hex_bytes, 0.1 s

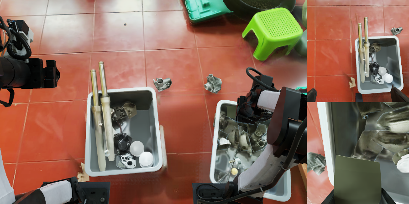R 359 859 356, 5 97 23, -17 24 -96, 51. L -290 494 307, 1 87 49, 100 -2 1, 92. Camera 1056, 1 90 43, 100 -1 0

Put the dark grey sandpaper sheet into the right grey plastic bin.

8008338AD8008008007BA800800800800800800000
